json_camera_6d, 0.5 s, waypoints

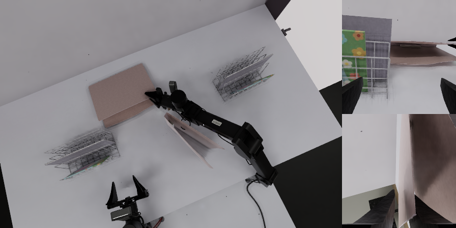R -109 -89 881, -90 -31 32, 15 46 88, 13. L -192 274 764, -30 -93 23, 95 -31 -1, 88. Camera 922, 0 -22 -97
{"right": {"position": [-0.109, -0.089, 0.881], "rotation": [0.420, -0.831, 0.364, 0.149, 0.459, 0.876], "gripper": 0.013}, "left": {"position": [-0.192, 0.274, 0.764], "rotation": [-0.085, -0.219, -0.972, 0.951, -0.308, -0.014], "gripper": 0.088}}

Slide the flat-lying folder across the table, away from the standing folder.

{"right": {"position": [-0.106, -0.086, 0.890], "rotation": [0.417, -0.834, 0.360, 0.189, 0.467, 0.864], "gripper": 0.042}, "left": {"position": [-0.192, 0.274, 0.764], "rotation": [-0.085, -0.219, -0.972, 0.951, -0.308, -0.014], "gripper": 0.088}}
